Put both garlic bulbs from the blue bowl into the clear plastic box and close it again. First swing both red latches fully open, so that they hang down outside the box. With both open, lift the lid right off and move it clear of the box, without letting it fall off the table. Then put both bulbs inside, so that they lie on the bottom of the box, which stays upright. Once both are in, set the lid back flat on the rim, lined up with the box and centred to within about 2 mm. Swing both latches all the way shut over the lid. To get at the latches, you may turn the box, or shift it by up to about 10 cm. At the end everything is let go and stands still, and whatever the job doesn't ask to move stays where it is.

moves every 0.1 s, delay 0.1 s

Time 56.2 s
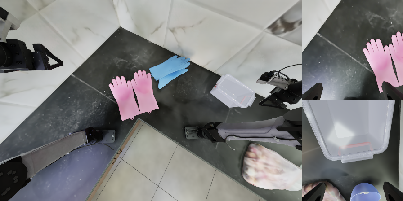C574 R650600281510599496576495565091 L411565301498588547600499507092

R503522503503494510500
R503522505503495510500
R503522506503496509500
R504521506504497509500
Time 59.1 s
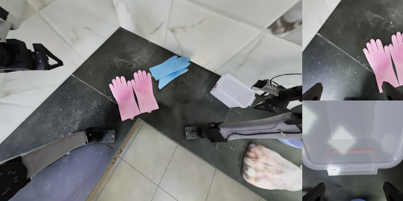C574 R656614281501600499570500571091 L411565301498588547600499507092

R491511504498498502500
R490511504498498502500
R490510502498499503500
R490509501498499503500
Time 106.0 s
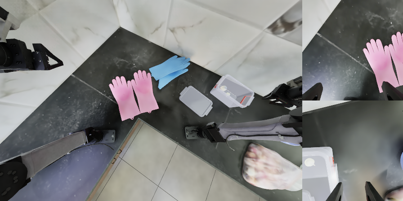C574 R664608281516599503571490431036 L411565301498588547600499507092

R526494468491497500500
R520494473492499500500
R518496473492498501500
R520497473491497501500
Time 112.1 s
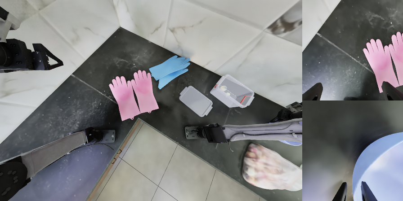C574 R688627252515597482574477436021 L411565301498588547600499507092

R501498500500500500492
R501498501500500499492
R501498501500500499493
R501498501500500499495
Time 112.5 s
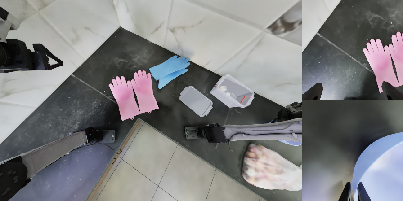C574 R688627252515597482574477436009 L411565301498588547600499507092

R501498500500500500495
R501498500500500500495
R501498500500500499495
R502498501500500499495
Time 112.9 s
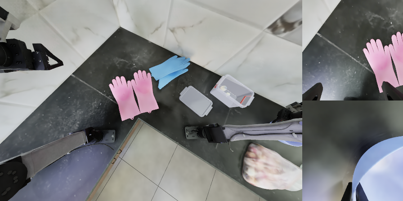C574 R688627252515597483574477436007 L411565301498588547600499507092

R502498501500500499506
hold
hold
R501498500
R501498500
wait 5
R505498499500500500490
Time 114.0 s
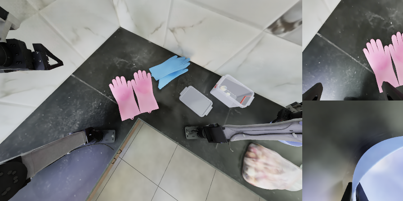C574 R688627252515597483574477436007 L411565301498588547600499507092

R509497497
R508498498
R503504495
R500508493499500504494
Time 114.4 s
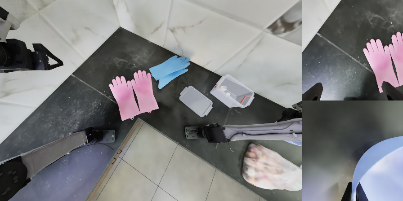C574 R692624253520597483572474436007 L411565301498588547600499507092

R501508492499500504494
R502508492499500504494
R502508493499500504494
R501508494499500504494
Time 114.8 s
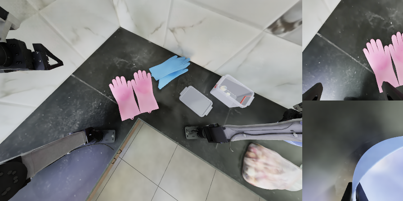C574 R695624252520597483572474436007 L411565301498588547600499507092

R498508494499500505494
R495507495499499505494
R494507495499499504530
R493507496500500504530
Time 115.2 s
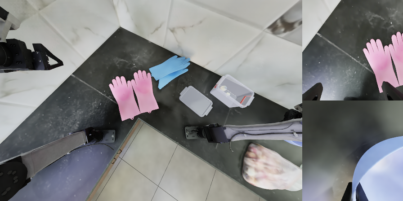C574 R696625252520597483572474436014 L411565301498588547600499507092

R493507496500500504522
R493507496500500504500
R493506496500500504500
R493506498500500504500
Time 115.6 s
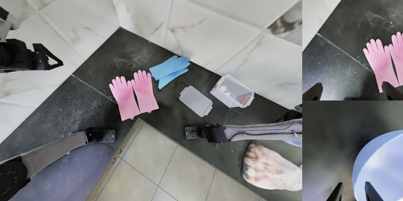C574 R696625251519597483572474436035 L411565301498588547600499507092

R494506499500499503500
R496505500
R497504500
R497504500
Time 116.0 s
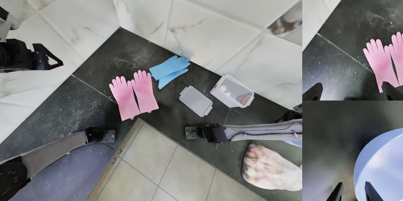C574 R695625251518597483573476436035 L411565301498588547600499507092

R497504500
R498503500
hold
hold
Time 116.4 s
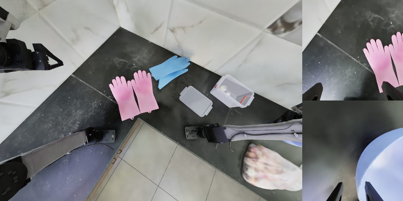C574 R694626250516597483573477436035 L411565301498588547600499507092

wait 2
R500493500
R500486500
R499475502
R499463503
R500451506
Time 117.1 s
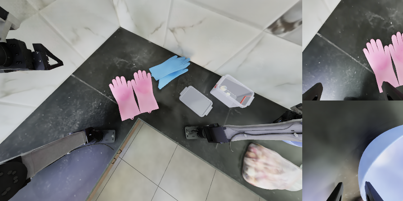C574 R693624250514598483574478436035 L411565301498588547600499507092

R497445508
R483447509500493499500
R470451511500486500500
R472459510500487499500
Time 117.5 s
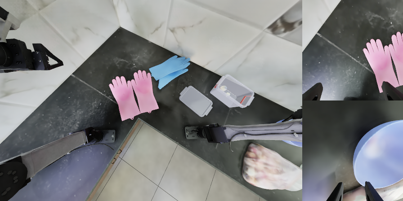C574 R691615251512598483577479439035 L411565301498588547600499507092

R466465511501483499500
R463473512501480499500
R468479510501483500500
R470478513502481498500
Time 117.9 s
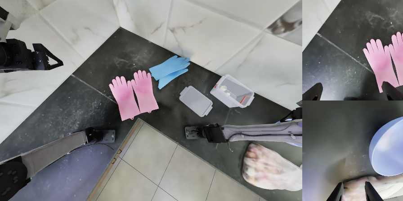C574 R678611253509598484587484452035 L411565301498588547600499507092

R469478514502479497500
R472482512502482497500
R473481514503480496500
R472482515503479495500
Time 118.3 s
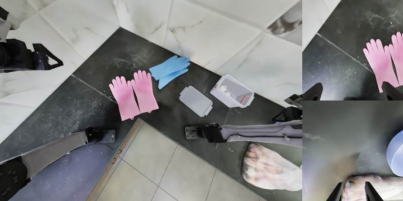C574 R668609255508599487594488468035 L411565301498588547600499507092

R475485512503482496500
R474485514503481496540
R472486514504479496540
R475489513503482496537
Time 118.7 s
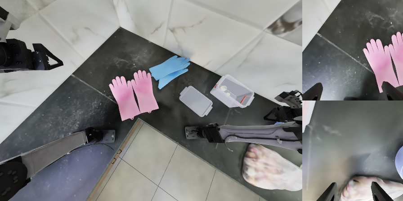C574 R657610257506599489599492485074 L411565301498588547600499507092

R473488514503481496517
R471489514504480496509
R475491512503483497500
R472492513504481497500
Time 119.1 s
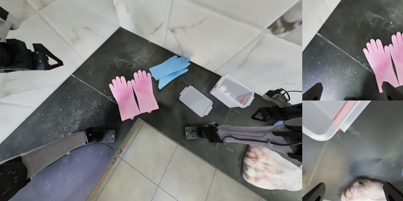C574 R646610260506599491600495504091 L411565301498588547600499507092

R469494513504479498500
R472495511503482498500
R471495512504481498500
R468497513504480498500
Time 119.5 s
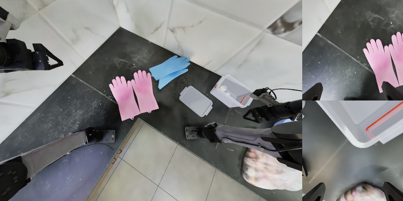C574 R637611262505600493598497521091 L411565301498588547600499507092

R471498511503483499500
R470498511504482499500
R468500511504481499500
R471501509503484500500
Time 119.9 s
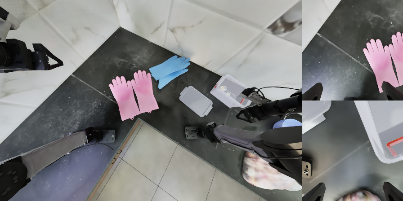C574 R627613264503600494592500539091 L411565301498588547600499507092

R470503511503482500500
R468505511503481500500
R471505509503484500500
R472507509505483500500
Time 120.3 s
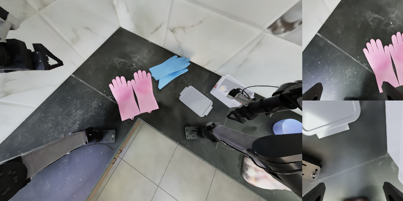C574 R616617266500600493583504556091 L411565301498588547600499507092

R475509510505483500500
R476510510505484500500
R483511511505488499500
R491511511506493497500
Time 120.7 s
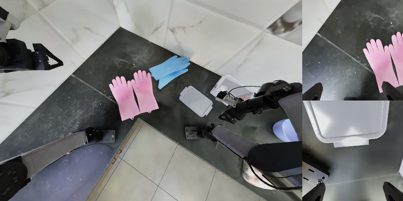C574 R608622267497600493574507567091 L411565301498588547600499507092

R493512510506495497500
R495509510506497497500
R498506511506498496500
R499504511506499496500
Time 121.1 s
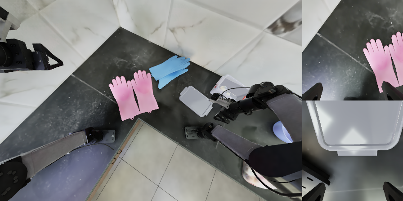C574 R605627267497600492570508571091 L411565301498588547600499507092

R499503510506499497500
R498503509506500497500
R498503509506500497500
R498503509505500497500
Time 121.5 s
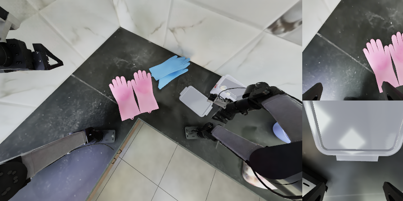C574 R604629268497600493568507573091 L411565301498588547600499507092

R500500509505501497500
R501498509505502497500
R501497507505502498500
R500497506505502498500
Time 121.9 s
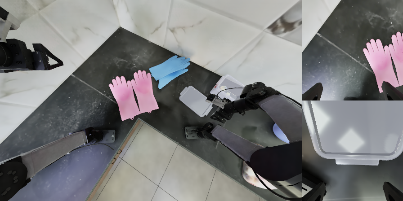C574 R603630268498600494568506574091 L411565301498588547600499507092

R500496506504502498500
R501496506504502498500
R501496506504501498500
R501497504503501499500
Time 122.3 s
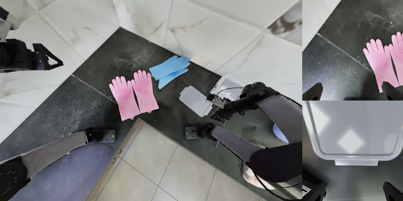C574 R603630269499600496568504573091 L411565301498588547600499507092

R501498503
hold
hold
hold
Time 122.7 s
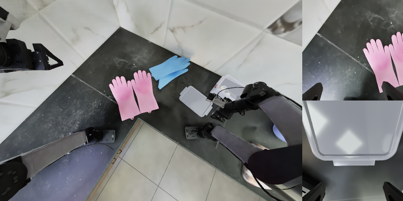C574 R603630270499600497569502573091 L411565301498588547600499507092

R501508500
R501515500
R501517499
R499518499
R500516501
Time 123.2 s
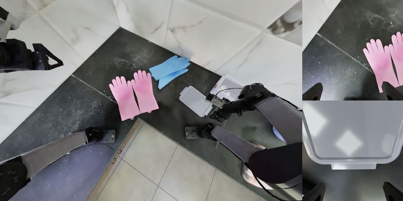C574 R603633270500600498569501573091 L411565301498588547600499507092

R499515501
R498514502
R498511501
R496509502
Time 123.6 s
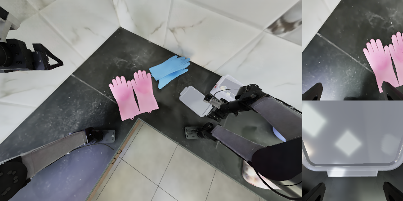C574 R603636271500600499568501573091 L411565301498588547600499507092

R495508503499500500500
R493508503
R494508500
R497506498
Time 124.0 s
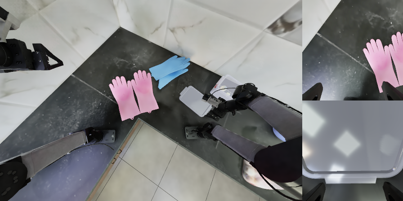C574 R602638273501600500568499574091 L411565301498588547600499507092

R499505497
R499505496
R499505496
R498504496
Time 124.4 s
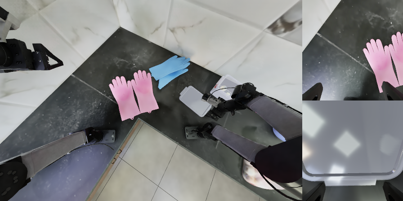C574 R602638273501600500568499573091 L411565301498588547600499507092

R499504496
R499502497
R500501498
hold
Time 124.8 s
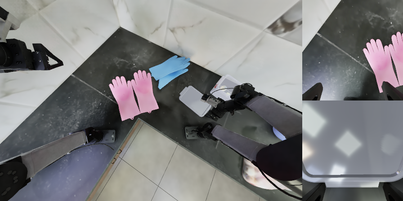C574 R601639272500600498569501573091 L411565301498588547600499507092

hold
hold
R501500499500499500469
R500500499500499500469
R500500499500499500483
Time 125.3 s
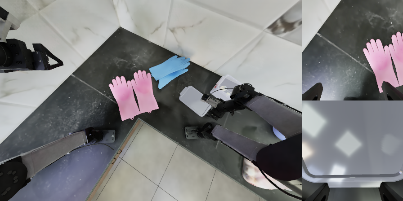C574 R601639272500600498569501573076 L411565301498588547600499507092

R500500499500499500484
R500500499500499500484
R500500500500499500484
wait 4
R500492500
R500485499
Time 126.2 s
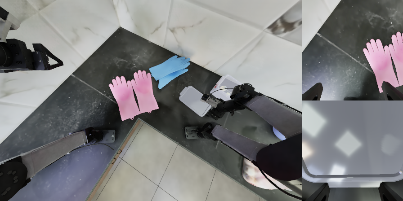C574 R601639272500600498568501573076 L411565301498588547600499507092

R501473496
R502462494
R505454493
R503454489
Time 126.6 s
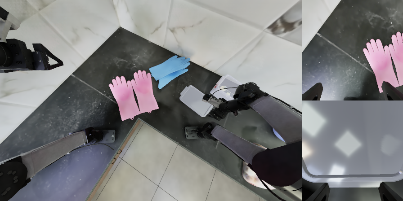C574 R602631271501600500568499574076 L411565301498588547600499507092

R507458488
R512460489497501502490
R518461491497500502490
R520462492
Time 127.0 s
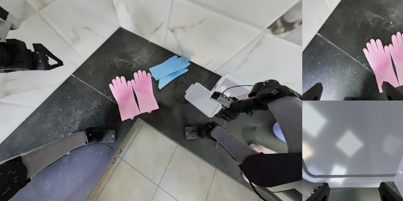C574 R607620269501600500569499572076 L411565301498588547600499507092

R523469494497499502490
R526473496498498502490
R529475499
R531475501
